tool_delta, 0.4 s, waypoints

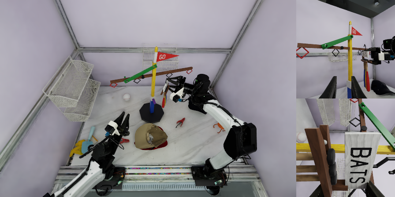R 129 520 548, -92 3 40, -4 -100 0, 57. L -109 547 338, 39 -50 78, 90 2 -44, 24. Camera 885, 1 77 64, 100 -1 0

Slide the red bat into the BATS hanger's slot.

R471464508499504503490 L501500500500500500501
